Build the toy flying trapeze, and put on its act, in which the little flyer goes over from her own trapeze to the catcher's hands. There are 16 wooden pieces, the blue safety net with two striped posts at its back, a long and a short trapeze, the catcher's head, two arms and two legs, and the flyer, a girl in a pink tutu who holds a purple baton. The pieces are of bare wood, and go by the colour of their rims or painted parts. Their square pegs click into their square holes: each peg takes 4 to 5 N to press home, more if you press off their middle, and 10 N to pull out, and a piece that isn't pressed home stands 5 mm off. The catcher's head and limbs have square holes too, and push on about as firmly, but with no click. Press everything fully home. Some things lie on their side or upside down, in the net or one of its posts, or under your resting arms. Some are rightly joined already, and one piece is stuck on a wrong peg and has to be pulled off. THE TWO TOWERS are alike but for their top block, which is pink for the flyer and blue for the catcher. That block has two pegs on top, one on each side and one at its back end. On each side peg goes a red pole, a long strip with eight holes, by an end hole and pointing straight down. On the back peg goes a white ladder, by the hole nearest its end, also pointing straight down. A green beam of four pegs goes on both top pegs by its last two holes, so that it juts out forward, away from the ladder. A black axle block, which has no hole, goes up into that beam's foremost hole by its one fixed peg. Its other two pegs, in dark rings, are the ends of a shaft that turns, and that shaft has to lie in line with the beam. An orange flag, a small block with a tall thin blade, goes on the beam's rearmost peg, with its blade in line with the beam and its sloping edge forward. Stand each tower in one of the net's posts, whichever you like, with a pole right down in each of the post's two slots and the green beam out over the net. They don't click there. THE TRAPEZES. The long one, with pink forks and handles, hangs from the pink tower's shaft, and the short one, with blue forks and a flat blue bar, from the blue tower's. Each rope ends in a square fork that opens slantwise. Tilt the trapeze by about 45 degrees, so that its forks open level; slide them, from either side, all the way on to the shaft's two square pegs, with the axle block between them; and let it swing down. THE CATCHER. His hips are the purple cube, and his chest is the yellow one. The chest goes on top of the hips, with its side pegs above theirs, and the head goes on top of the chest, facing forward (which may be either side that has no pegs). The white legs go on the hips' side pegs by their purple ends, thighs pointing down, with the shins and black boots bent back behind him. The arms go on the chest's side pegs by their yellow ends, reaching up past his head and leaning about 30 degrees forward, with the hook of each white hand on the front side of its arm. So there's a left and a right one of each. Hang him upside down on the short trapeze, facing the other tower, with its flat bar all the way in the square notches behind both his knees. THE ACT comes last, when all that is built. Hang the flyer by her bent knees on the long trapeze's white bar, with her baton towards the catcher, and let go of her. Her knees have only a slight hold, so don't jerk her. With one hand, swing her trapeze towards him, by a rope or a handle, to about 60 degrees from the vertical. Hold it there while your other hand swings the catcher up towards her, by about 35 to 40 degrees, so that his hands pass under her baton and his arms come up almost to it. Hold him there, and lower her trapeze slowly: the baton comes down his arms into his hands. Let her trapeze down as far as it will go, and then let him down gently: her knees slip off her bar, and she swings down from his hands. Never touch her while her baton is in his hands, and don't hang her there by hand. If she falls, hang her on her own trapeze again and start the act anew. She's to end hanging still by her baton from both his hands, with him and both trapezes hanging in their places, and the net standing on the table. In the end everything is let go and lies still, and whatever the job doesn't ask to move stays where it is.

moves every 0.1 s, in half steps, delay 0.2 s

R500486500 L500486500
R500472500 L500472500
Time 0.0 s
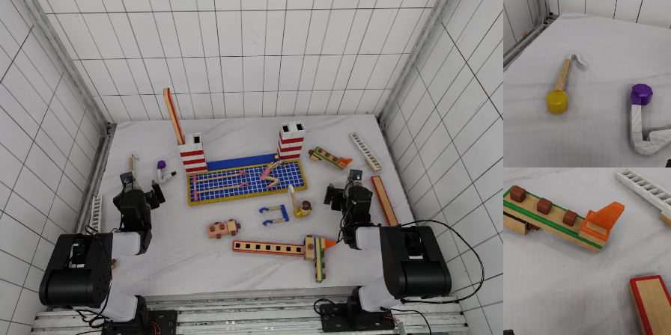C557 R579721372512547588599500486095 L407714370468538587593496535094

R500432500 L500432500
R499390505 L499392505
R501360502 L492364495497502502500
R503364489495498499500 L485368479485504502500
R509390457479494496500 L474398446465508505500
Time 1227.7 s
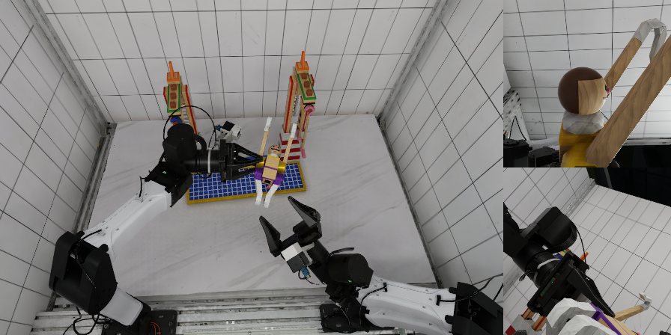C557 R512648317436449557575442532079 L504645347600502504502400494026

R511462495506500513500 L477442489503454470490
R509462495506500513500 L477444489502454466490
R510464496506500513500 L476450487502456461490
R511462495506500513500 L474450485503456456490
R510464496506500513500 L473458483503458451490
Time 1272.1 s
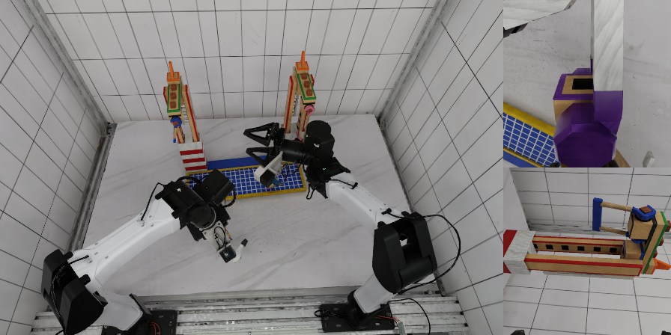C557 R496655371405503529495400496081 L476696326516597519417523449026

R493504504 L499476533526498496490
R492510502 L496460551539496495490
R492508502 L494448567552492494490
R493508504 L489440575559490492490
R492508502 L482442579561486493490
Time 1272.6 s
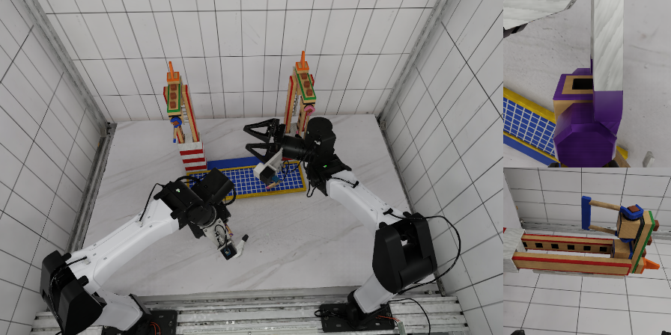C557 R496654371404503530496400495081 L476693331517594530418531451026

R492508502 L480446582561482493490
R492508502 L477446585561476493490
R492508502 L474444588560472491490
R492508502 L472442588561466489490
R493506504 L469442587562462486490
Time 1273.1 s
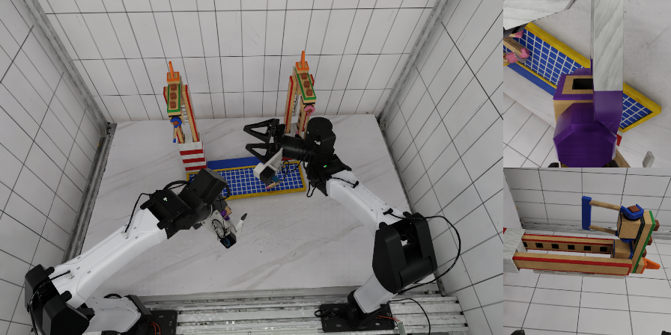C557 R496654371404503529496400496081 L474686343516579560424548457026

R495506503 L466446582561458484490
R498508504 L462450580559456481490
R499506503 L460456576557452475490
R499506503 L457458571557450470490
R498506504 L460466564554448465490
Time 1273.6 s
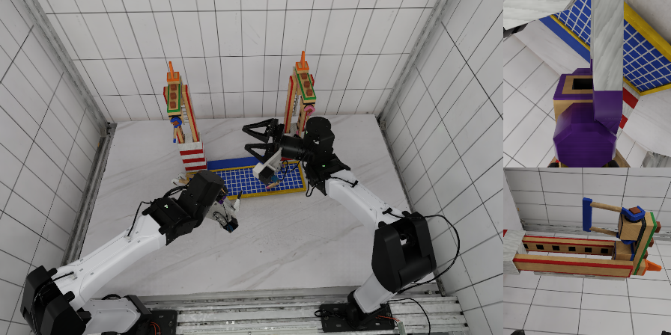C557 R496654371404503529495400496081 L469686355505561579433561457026

R498506504 L460472562553448460490
R499506503 L464482557550448455490
R499506503 L464494552546448453490
R499504503 L466498544543450448490
R498504501 L470496539544452445490
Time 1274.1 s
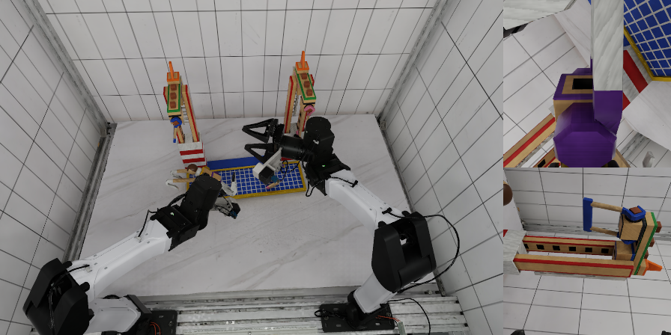C557 R496654371404503529495400496081 L465689362494546589452577457026

R498504501 L472494536543456441490
R498504501 L477494531542458439490
R499504503 L479492527541460437490
R499504503 L481488526543462436490
R499504503 L484484524542466434490
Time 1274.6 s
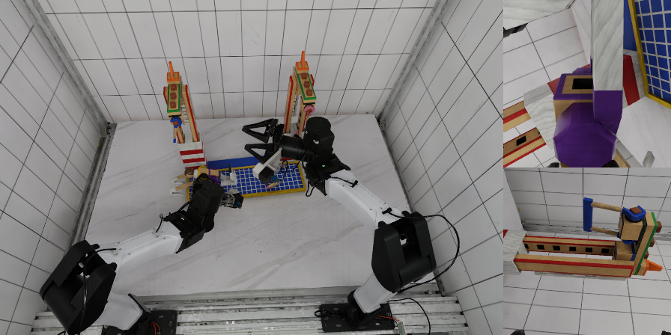C557 R496654371404503529495400496081 L463697367486536592485591462026

R499504503 L487482522541468433490
R499504503 L491476520540470431490
R498504501 L493472519540470431490
L496470516538474432490
L498470515538476432490
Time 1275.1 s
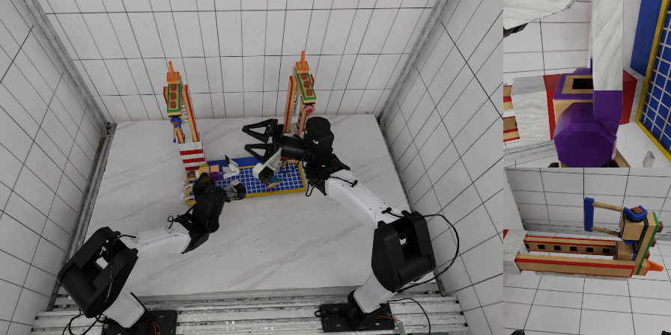C557 R495655371404504529495400496081 L464700371484529594519595475026

L501466513538478432490
L504462514537480430490
L506454513537482430490
L510446513537484430490
L513438513538484428490
